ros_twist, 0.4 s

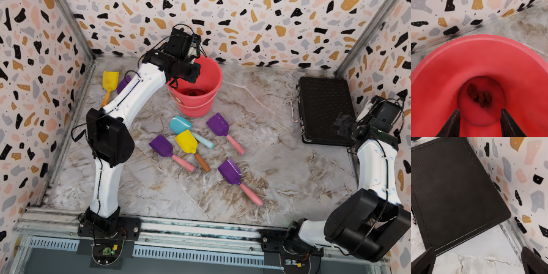R 355 -484 174, 58 -30 -76, -45 -89 0, 92. L 530 75 205, 60 -26 -76, -40 -92 0, 39. Camera -90 -10 891, 46 2 -89, 8 -100 2

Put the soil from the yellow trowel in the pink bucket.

right_twist: {linear: {x: 0.000, y: 0.000, z: 0.000}, angular: {x: 0.00, y: 0.00, z: 0.00}}
right_gripper: {position: 0.093}
left_twist: {linear: {x: -0.191, y: 0.205, z: -0.014}, angular: {x: 0.05, y: 0.12, z: 0.26}}
left_gripper: {position: 0.072}
